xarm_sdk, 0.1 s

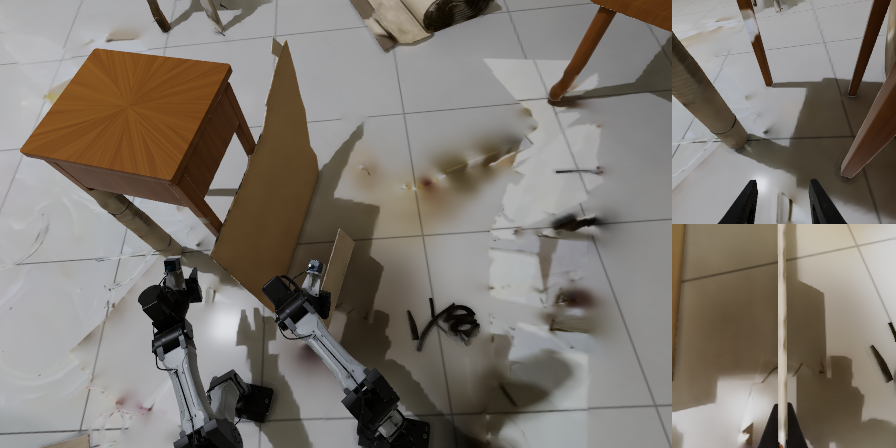R 298 15 204, 55 -17 -82, -9 -99 14, 4. L 281 398 266, 84 30 -44, 27 -95 -14, 39. Camera 24 -176 1267, 42 17 -89, 20 -98 -9
right.set_servo_cartesian([298.4, 15.0, 204.4, 170.0, -33.8, 0.5])
right.set_gripper_position(38)
left.set_servo_cartesian([280.6, 398.0, 265.8, -162.8, -62.4, 0.3])
left.set_gripper_position(347)

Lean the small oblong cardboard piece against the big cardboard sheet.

right.set_servo_cartesian([304.2, 59.4, 190.2, 172.8, -33.7, -0.1])
right.set_gripper_position(0)
left.set_gripper_position(357)
